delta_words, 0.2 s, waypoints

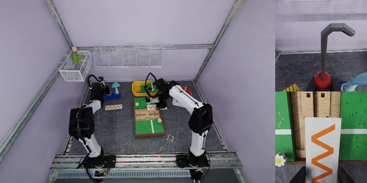R 144 739 463, -24 97 0, -5 -2 100, 45. L -275 698 650, 2 29 96, 100 1 -2, 20. Camera 877, -1 77 64, 100 1 0

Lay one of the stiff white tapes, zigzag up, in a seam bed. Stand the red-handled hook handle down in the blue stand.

R left 9 up 5 near 2 tipnear 1 ccw 2 tipleft 2 close 11 L right 3 away 6 tipaway 6 tipright 1 close 11
